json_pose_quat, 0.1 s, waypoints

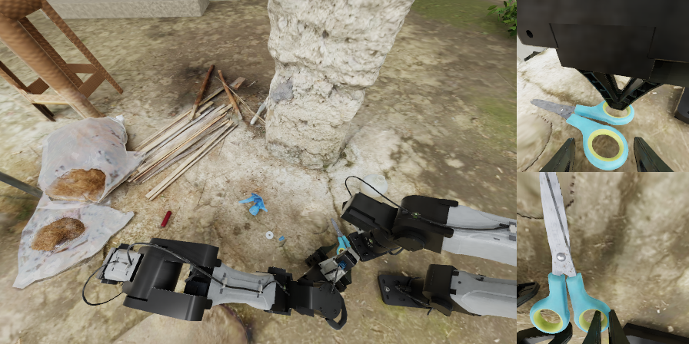R 94 -246 56, -1 -1 -100, 37 -93 1, 8. L 72 -197 46, 62 -73 -29, -77 -64 -2, 56. Camera -24 8 622, 53 7 -84, 8 -100 -4
{"right": {"position": [0.094, -0.246, 0.056], "rotation": [0.004, 0.982, 0.188, -0.004], "gripper": 0.008}, "left": {"position": [0.072, -0.197, 0.046], "rotation": [0.246, 0.726, -0.346, 0.541], "gripper": 0.056}}

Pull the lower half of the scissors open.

{"right": {"position": [0.094, -0.246, 0.057], "rotation": [-0.001, 0.983, 0.186, -0.001], "gripper": 0.000}, "left": {"position": [0.073, -0.197, 0.046], "rotation": [0.243, 0.727, -0.343, 0.543]}}
